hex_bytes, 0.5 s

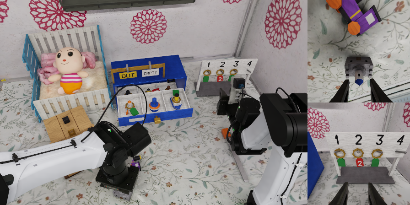R 265 631 602, -5 10 99, 100 -1 5, 33. L -94 684 270, 1 100 1, 96 -1 -28, 35. Camera 745, 0 76 66, 100 0 0

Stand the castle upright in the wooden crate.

800800800800800800A097F17F78628008008009AF
